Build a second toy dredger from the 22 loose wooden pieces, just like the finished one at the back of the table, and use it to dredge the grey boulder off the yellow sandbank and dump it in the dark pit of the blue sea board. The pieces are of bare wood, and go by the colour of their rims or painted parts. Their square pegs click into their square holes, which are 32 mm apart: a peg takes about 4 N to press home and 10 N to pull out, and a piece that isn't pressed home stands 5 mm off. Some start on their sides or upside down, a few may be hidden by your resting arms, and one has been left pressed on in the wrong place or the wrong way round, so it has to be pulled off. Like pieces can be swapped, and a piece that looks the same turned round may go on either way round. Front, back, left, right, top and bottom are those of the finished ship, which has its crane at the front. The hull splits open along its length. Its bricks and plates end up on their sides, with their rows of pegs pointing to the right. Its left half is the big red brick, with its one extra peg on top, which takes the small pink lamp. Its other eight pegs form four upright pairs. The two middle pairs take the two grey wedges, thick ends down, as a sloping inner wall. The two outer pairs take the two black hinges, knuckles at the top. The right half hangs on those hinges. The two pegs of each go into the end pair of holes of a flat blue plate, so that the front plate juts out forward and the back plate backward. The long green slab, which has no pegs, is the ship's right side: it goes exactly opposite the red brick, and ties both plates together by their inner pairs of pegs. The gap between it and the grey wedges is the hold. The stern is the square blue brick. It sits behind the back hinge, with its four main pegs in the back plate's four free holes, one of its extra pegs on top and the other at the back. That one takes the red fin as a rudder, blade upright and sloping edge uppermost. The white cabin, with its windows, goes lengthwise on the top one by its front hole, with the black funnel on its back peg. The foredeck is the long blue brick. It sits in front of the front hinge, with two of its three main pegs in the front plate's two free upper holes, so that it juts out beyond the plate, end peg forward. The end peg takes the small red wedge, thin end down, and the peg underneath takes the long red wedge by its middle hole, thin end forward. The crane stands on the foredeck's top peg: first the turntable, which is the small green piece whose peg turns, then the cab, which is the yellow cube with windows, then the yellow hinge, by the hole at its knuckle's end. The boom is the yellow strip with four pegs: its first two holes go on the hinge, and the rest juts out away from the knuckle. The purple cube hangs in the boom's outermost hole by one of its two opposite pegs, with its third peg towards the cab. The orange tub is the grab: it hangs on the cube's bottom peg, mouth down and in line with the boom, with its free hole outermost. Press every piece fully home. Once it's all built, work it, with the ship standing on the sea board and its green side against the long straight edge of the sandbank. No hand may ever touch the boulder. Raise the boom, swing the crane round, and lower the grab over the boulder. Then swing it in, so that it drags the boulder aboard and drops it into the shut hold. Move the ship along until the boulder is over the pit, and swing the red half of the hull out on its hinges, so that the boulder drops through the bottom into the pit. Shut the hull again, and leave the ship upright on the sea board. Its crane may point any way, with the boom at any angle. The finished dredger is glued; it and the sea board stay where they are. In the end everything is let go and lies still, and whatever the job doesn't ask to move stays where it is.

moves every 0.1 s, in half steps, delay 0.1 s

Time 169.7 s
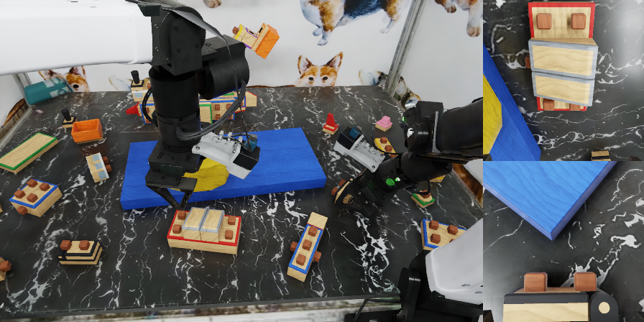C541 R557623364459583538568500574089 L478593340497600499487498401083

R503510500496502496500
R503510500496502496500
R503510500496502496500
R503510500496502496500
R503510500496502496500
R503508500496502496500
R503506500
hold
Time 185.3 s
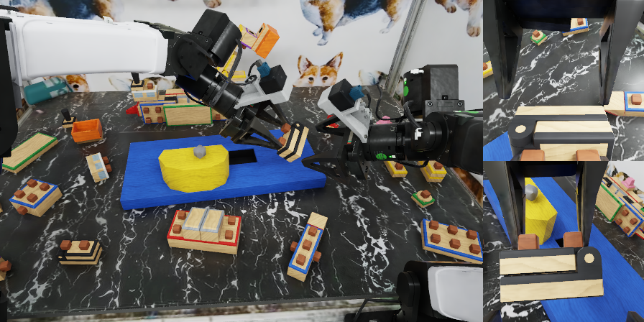C541 R532586360421542545538476589079 L519583362582554482464525410045

R505472474504488504500
R504474476501488504500
R507470479504490504500
R507468481504490504500
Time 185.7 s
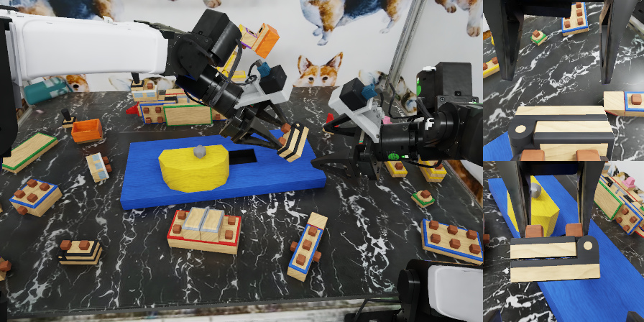C541 R534585358420542544536476590079 L519583362582554482464525410045

R507472481503490506500
R507472481503492506500
R503474483503492506500
R495478485503492506500
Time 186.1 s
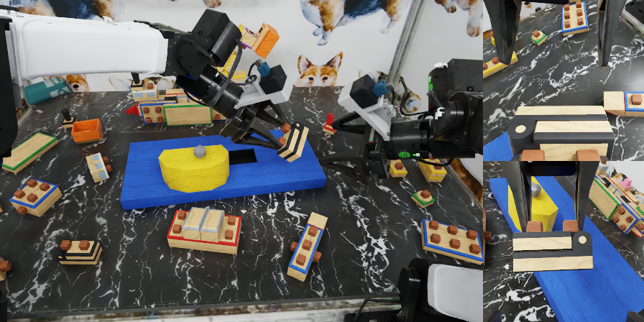C541 R536584356420542543536476590079 L519583362582554482464525410045

R493478487503492506500
R494478492503492506500
R493476493503492506500
R494476494503494506500
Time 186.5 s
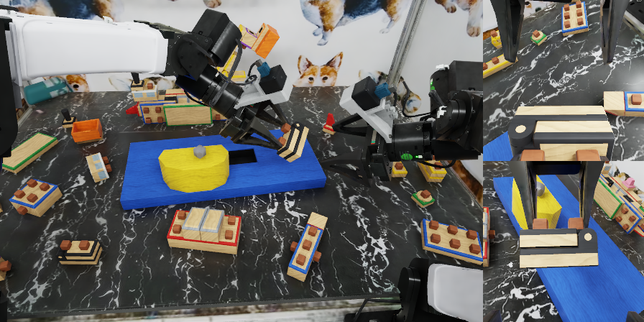C541 R536584356420543542535476591079 L519583362582554482464525410045

R494478494503494506500
R494478494503494506500
R493478496503494506500
R493478496503494506500
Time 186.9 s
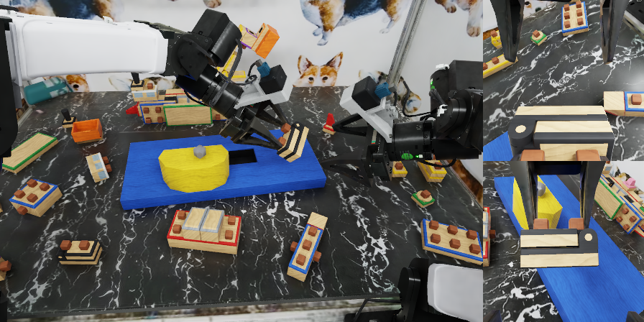C541 R536584356420543542535476591079 L519583362582554482464525410045

R493478496503494506500
R493476496503494506500
R493476496503494506500
R493478496503494506500
R493478496503494506500
R494478494503494506500
R494478494503494506500
R493478496503494506500
R493478496502496507500
R493478496502496507500
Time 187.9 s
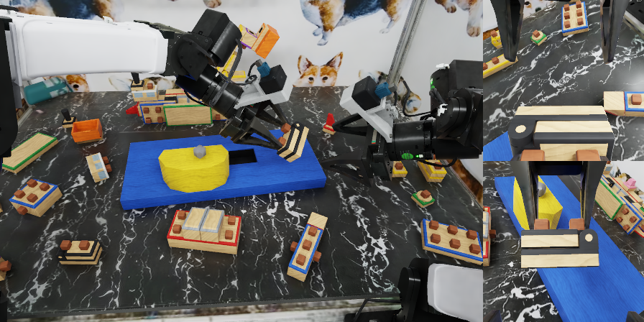C541 R536584356420543542534475591079 L519583362582554482464525410045

R493478496503496506500
R493478496504496507500
R493478496504496507500
R493478496503496506500
R493480496502494507500
R493480496502494507500
R506474500489504503500
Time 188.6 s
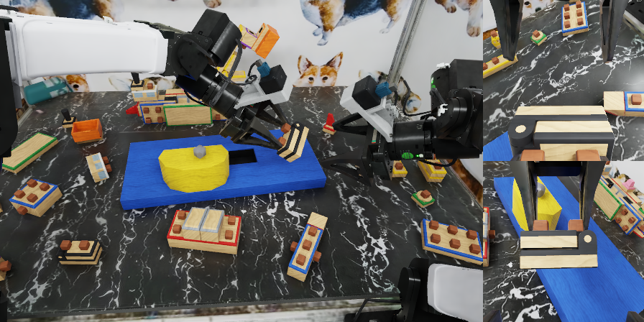C541 R536583356420543542535476591079 L519583362582554482464525410045

R517466505476512499500
R526468511466520495500
R528482508456526491500
R528502502449530490500 L500504489495494514490
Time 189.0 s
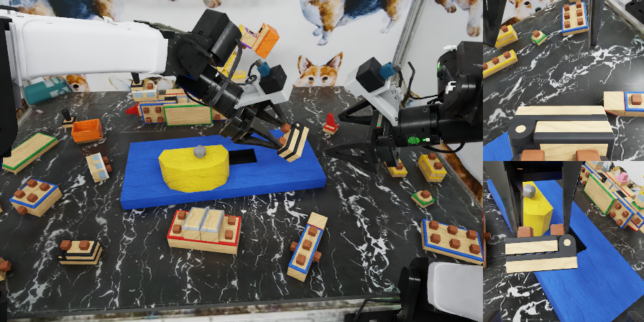C541 R539579359424549543540483590079 L519583362582554482464525410045

R530508501446534490500 L500508477489488528490
R533508501449536490500 L495516468487484543490
R533508501450538488500 L491522469488480550490
R533506501452538487500 L478538471490476554490
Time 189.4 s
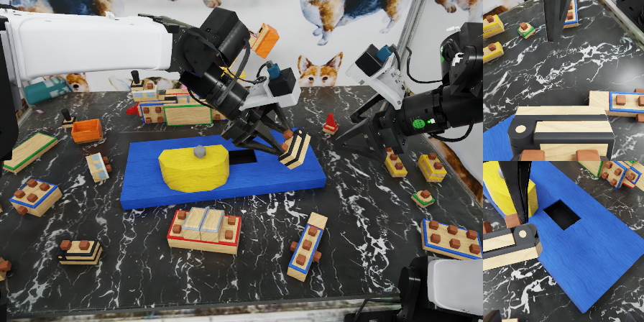C541 R544580361435563543555500583079 L520583356575563481463516408045

R533506501455538487500 L466554472490474560490
R534508499456540485500 L457558472493474562490
R537508497459542485500 L454550473495476562490
R537508497460544484500 L450548474498476562490
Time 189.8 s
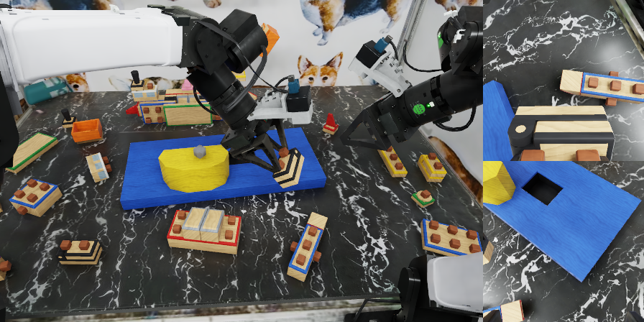C541 R549581362448575541570511570079 L516588349558580483469503405045

R541506498463546484500 L443550473500476564490
R540514499466546484500 L436552474504478565490
R542522499467548482500 L432550476505478566490
R531518497476534488500 L430544483511480563490
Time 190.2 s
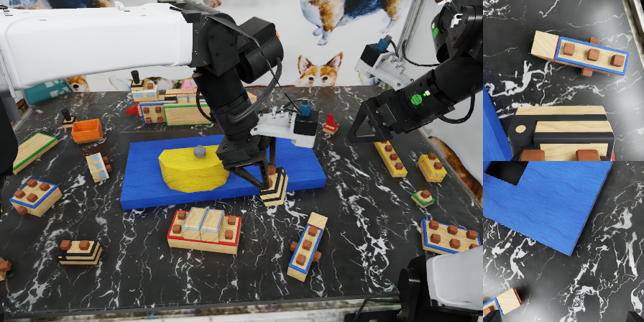C541 R555584363464585537585514551079 L510592342537592487476496403045

R520506497486522492500 L433538488511482558490
R508494497494510494500 L439536494511486552490
R503490497 L448532500512488545490
R499490496 L455530504511490538490
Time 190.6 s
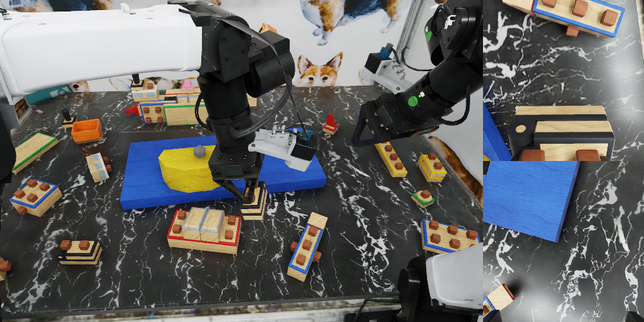C541 R558586363470589535590514542079 L503594339518598492481495402045

R497488497 L462532505509492534490
R497488497 L465532505509494531490
R497488497 L466532503508494530490
R497488497 L468534502508494530490
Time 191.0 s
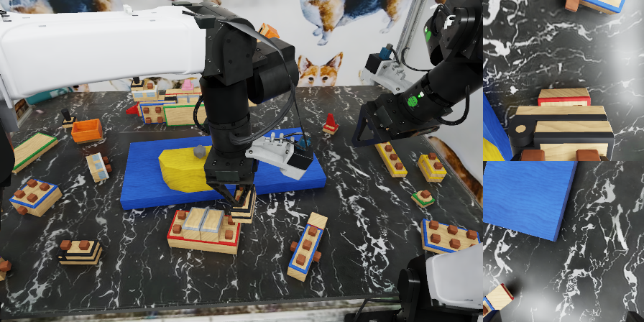C541 R558586363471589535590514541079 L500595338510599496483498401045

R497488497 L465536502506494531490
R497488497 L469534503505496527490
R497488497 L473532505503496523490
R496492499 L477530506503496520490
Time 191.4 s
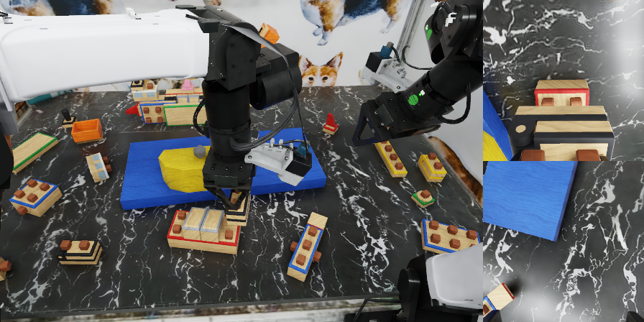C541 R558585363471589535590513541079 L498596337505600498485498401045

R497498497 L480528506503498520490
L480526506502498518490
L483526506503498517490
L483526506503498517490
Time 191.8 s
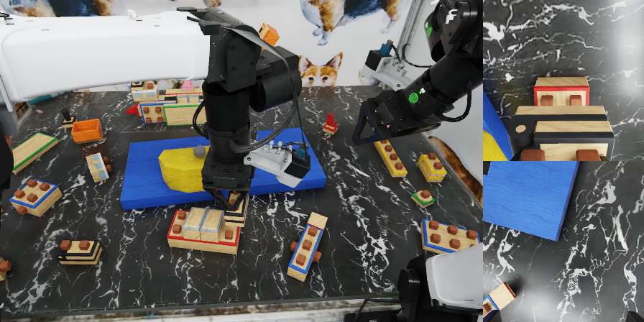C541 R558585363471589535590514541079 L498597337504600498485499401045

L483526506503498517490
L483524506502498516490
L483524506502498516490
L483524506502498516490
L483524506502498516490
L483524506502498516490
L485524505502498516490
L489518503500500511490
L493510502500500508490
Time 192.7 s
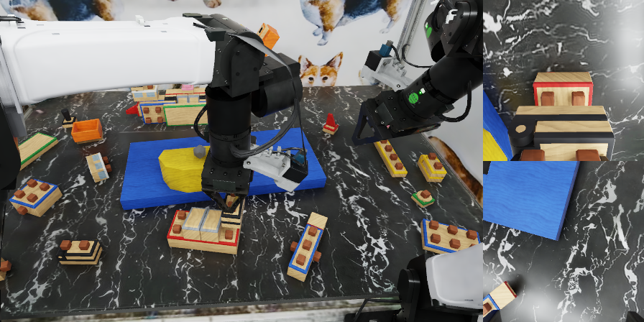C541 R557585363471589535590514541079 L496599338499600499486498401045

L494502500
hold
hold
hold
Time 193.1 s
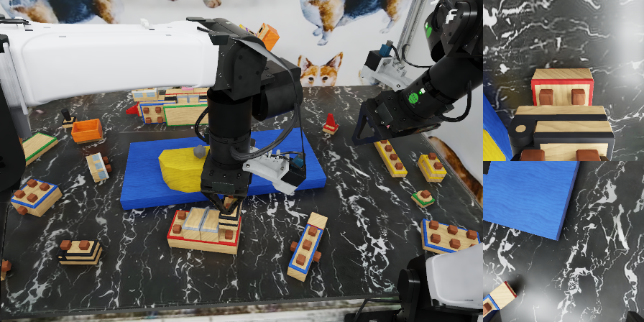C541 R557585363471589535590514541079 L495600338497600499486498401045

hold
hold
L501498501
L504498501
L504496501
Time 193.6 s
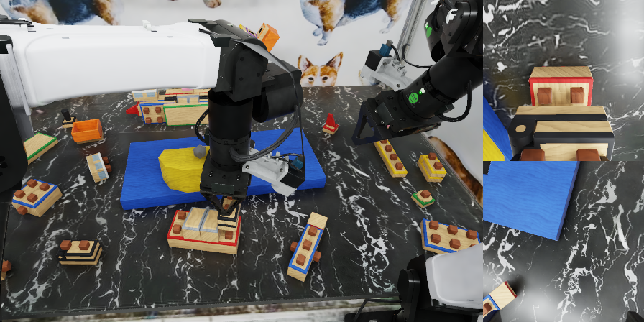C541 R557585363471589535590514541079 L495600338496600498486498401045

L506494503
L506494503
L504494504
L503496503
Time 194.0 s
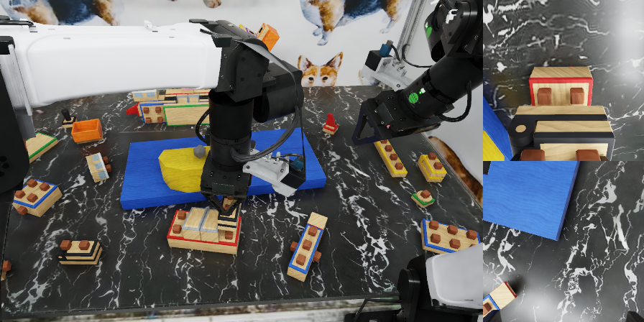C541 R557585363471589535590514541079 L495600338496600498486498401045

L503496503
L503496503
L503496503
L503496503
L503496503
L503496503
L503496503
L503496503
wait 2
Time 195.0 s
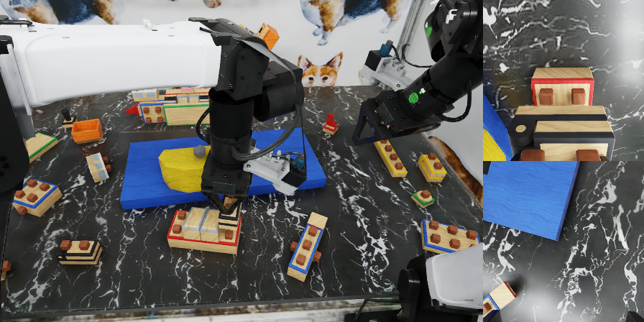C541 R557585363471589535590514542079 L496599338497600499486498401045

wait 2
L504504499499500499490
L510508496499500496490
L508518497
L508528497
L504532496
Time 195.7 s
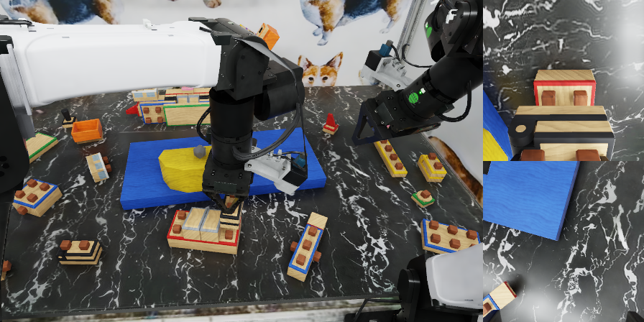C541 R557585363471589535590514542079 L496601338497600499486498401045

L506526494
L503518497
L499514499
L497516497
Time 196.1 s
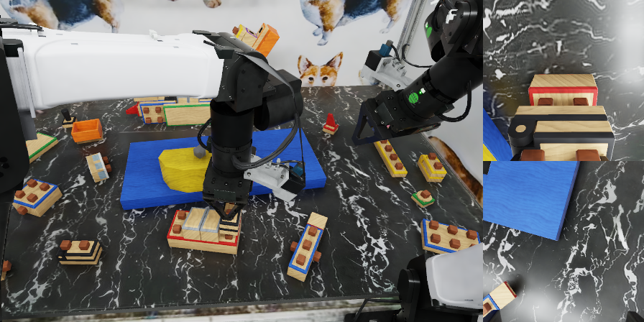C541 R557585363471589535590514542079 L495605338496600498486498401045

L497514497
L501504499500502494490
L503498497500502494490
L503492497500502494490
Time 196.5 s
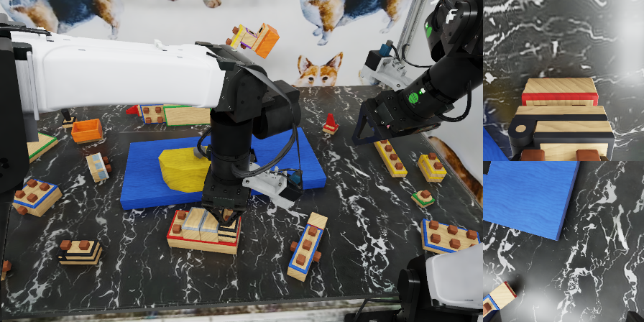C541 R557585363471589535590514542079 L495607338495600498486497401045

L501492499500500494490
L503492497500500494490
L503492497500502494490
L503492497500502494490
L503492497500502494490
L503492497500502494490
L501492499500502494490
L501492499500500494490
L501492499
L501492499
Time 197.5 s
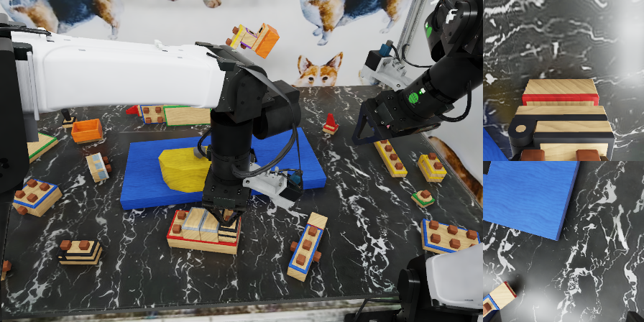C541 R557585363471589535590514542079 L495607338496600498486498401045

L500492497
L500492497
L500492497
L500492497
L500492497
L500492497
L500492497
L501492499
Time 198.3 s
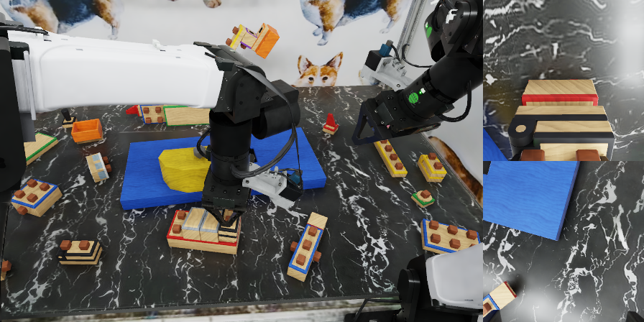C541 R557585363471589535590514542079 L495607337497600498486498401045

L501496501
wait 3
L499500504
L497498506
L497500506
L499500504
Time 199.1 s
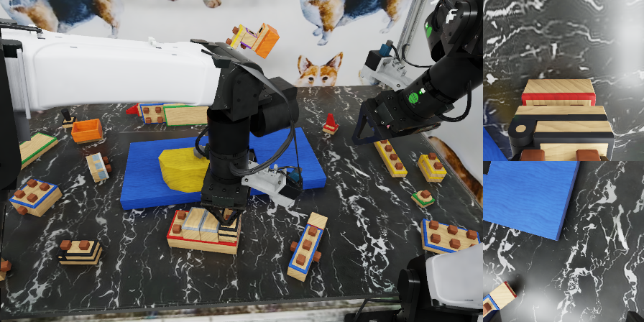C541 R557585363471589535590514542079 L495606338498600498486497401045

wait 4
L500502503
L500506503
L500506503
L500508500
L499508499
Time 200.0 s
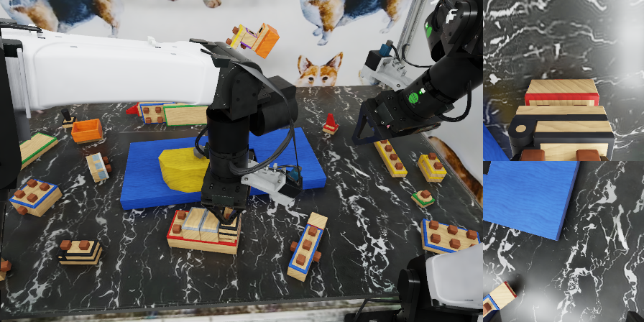C541 R557585363471589535590514542079 L495607338499600498486498401045

L499506499
L499508499
L499510499
L499512499
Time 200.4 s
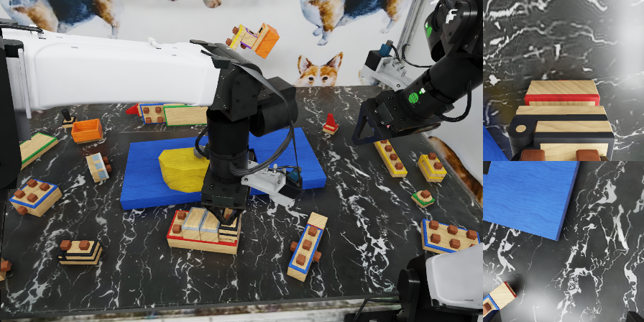C541 R557585363471589535590514542079 L495607338498600498486498401045

L499512499
L499510499
L499510499
L499510499
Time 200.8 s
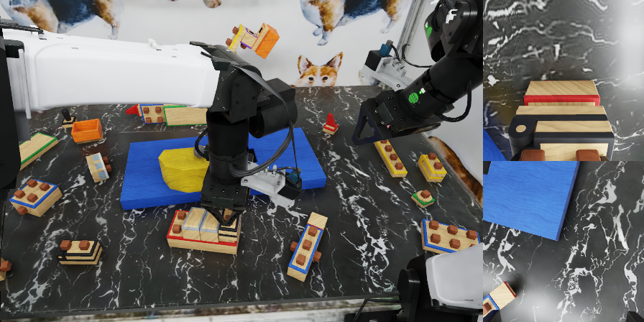C541 R557585363471589535590514542079 L495607338498600498486498401045

L500510500
L500510500
L500510500
L500510500
L500510500
L501508499
L501506499
L501504499
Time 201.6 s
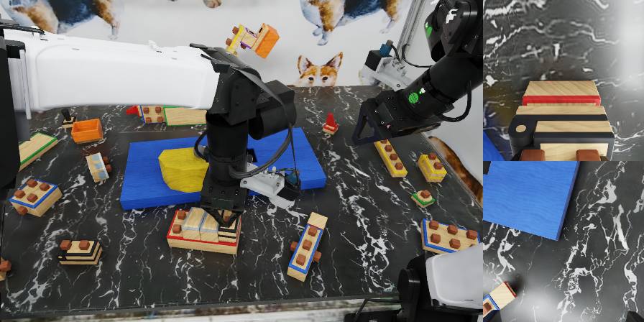C541 R557585363471589535590514542079 L495608338498600498486498401045

L501504499
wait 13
L494518497497500503490
L489530495496500507490
L486538492494500509490
L486538489493500510490
L483544489493500513490
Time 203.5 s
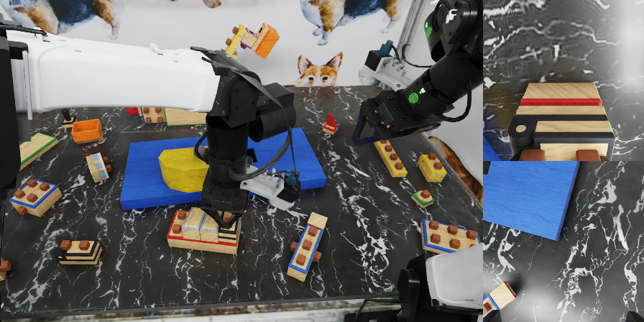C541 R557585363471589535590514542079 L495609338498600498486498401045

L481546488492500514490
L479550488490500516490
L474552486489500517490
L473556485489500520490
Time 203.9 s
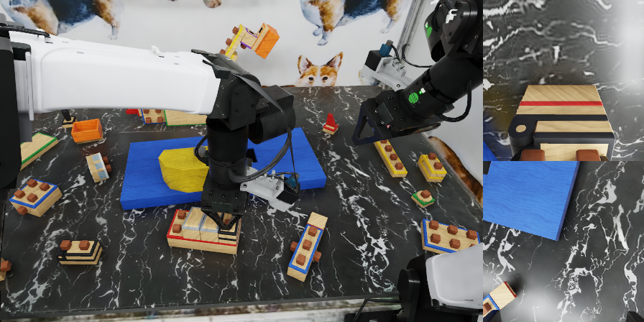C541 R557585363471589535590513542079 L495610338498600498486498401045

L470562482488500521490
L470562482488500521490
L469562484488500521490
L470562482488500521490
L470562482488500521490
L470562482488500521490
L469562484488500521490
L469562484488500521490
L469562484488500521490
L470562482488500521490
L470562482488500521490
L470562482488500521490
L474552486489500517490
L480540489492500514490
L484530490493500510490
L490520493496500507490
L496508496499500504490
L501498499500500500490
L499498499500500500521
L499500499500500500521
L499500499500500500519
hold
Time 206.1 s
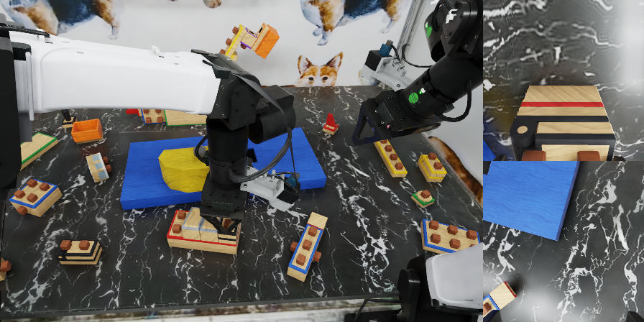C541 R557585363471589535590513542079 L495610338499600498486498401065

L497500497
L496500496
L496500496
L496500496
L496500496
L494500497
L496500496
L496500496
L494500497
L496500496
L494500497
L494500497
L496500496
L494500497
L494500497
L494500497
L494498497
L496498496
L497498497
L497498497
L496498499
L497498497
L497498497
L497498497
L497498497
L497498497
L497498497
L497480497
L497462500
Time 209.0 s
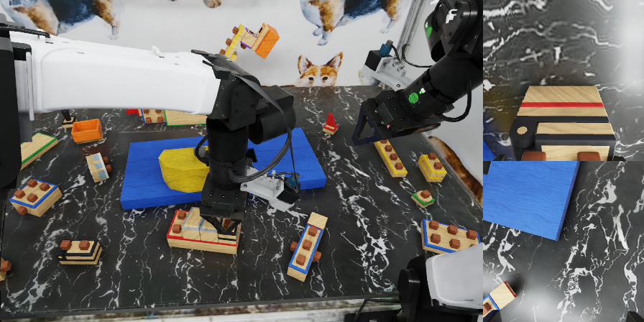C541 R557585363471589535590513542079 L495610338498600498486497401065

L479434510500486500506
L461414521500472500506
L434420522500458500510
L416422524501448499507
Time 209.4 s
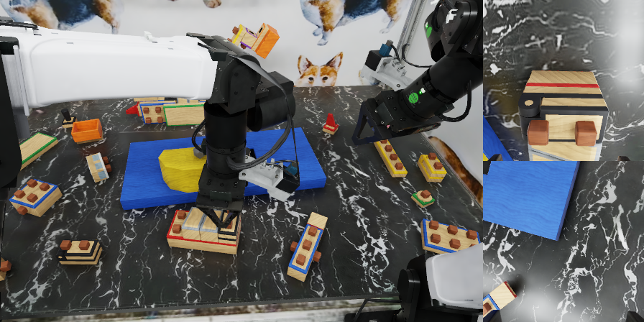C541 R557585363471589535590513542079 L490601340497600497498497400075

L410432519503446497510
L410446510503446500507
L411464506501444501510
L412474504501444501507
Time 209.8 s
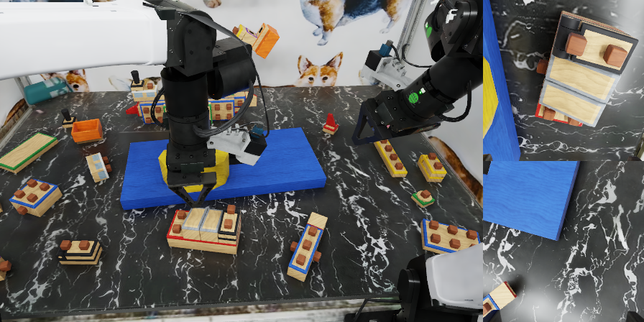C541 R557585363471589535590513542079 L476594343498600496524497403087

L414478503503442500500
L415478502504442499500
L419482497506444497500
L421486496507444498500
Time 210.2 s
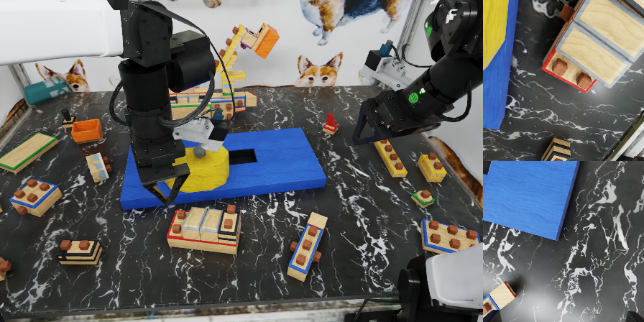C541 R557585363471589535590513542079 L464593342497600495547497412089

L425492494507444498500
L428496494508444497500
L431500494508442497500
L432504493508442497500
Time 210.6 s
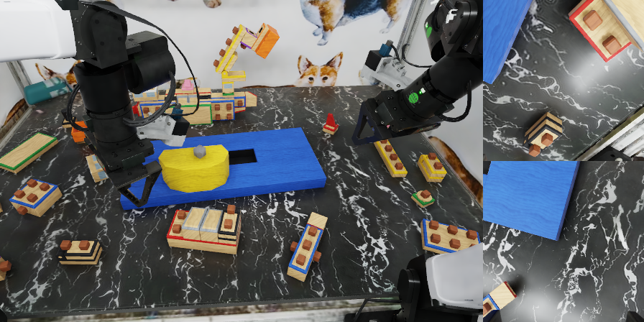C541 R557585363471589535590513542079 L450594339497600494572498430089

L436508491510442498500
L438514487510444498500
L440520484510444498500
L442524485510444498500
